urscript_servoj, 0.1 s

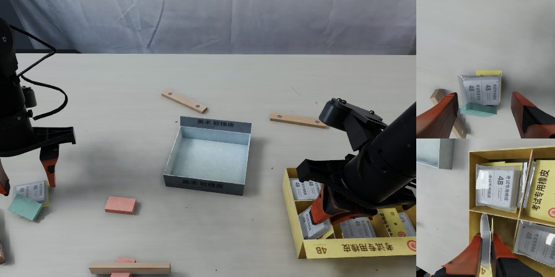R joints 10 97 -47 37 47 -21, 263 -156 63, 1 42 -91, 5 -91 -42, 9. L joints 3 116 -76 -2 67 -20, 337 276 36, -18 1 -98, 31 -95 -7, 60. Camera -11 -12 476, 71 2 -71, 2 -100 -1
servoj([0.1785, 1.6954, -0.8175, 0.6496, 0.8181, -0.3645]) # right
rq_move(231) # right
servoj([0.0600, 2.0330, -1.3318, -0.0347, 1.1628, -0.3480]) # left
rq_move(101) # left

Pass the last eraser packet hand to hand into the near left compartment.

servoj([0.1856, 1.7248, -0.7943, 0.6820, 0.7854, -0.3950]) # right
rq_move(255) # right
servoj([0.0699, 2.0500, -1.3175, -0.0436, 1.1302, -0.3424]) # left
rq_move(102) # left
